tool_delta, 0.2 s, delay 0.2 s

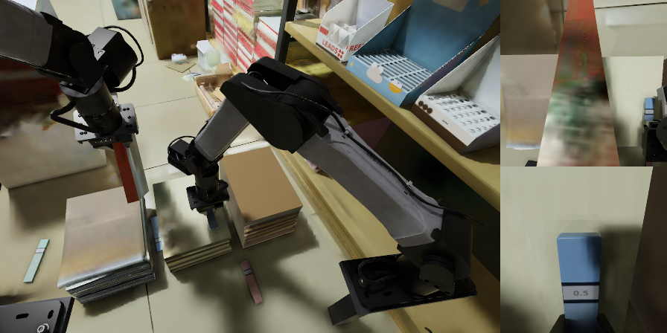R -69 632 366, -2 100 1, 94 1 34, 21. L -251 398 385, -10 95 28, 94 0 35, 23. Camera 761, 6 76 65, 100 -8 0

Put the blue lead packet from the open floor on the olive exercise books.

R491496517500499500489 L500500500500500500477
